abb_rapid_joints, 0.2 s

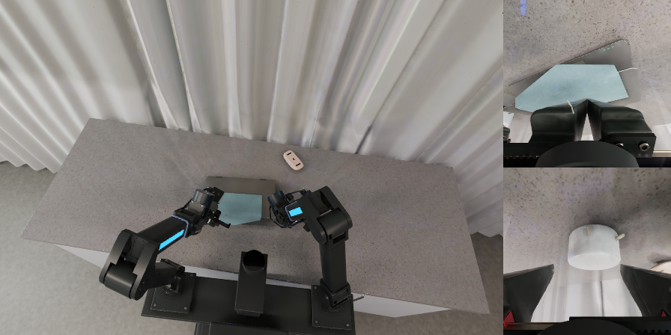R joints 32 118 47 -6 43 72, 334 -181 69, 49 -50 -71, 70 71 -1, 83. L joints -17 75 24 -9 2 5, 258 163 135, 46 -19 -87, 39 92 1, 0. Camera -129 14 1128, 52 3 -86, 9 -100 2
T_ROB_R: MoveAbsJ [31.8,118.2,46.8,-6.0,42.8,71.9], vmax, fine, tool0;
T_ROB_R: g_MoveTo 83.2;
T_ROB_L: MoveAbsJ [-17.3,74.9,23.8,-8.5,1.9,5.4], vmax, fine, tool0;
T_ROB_L: g_MoveTo 0.0;

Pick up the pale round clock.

T_ROB_R: MoveAbsJ [30.7,125.2,49.2,-0.6,42.7,71.3], vmax, fine, tool0;
T_ROB_R: g_MoveTo 83.8;
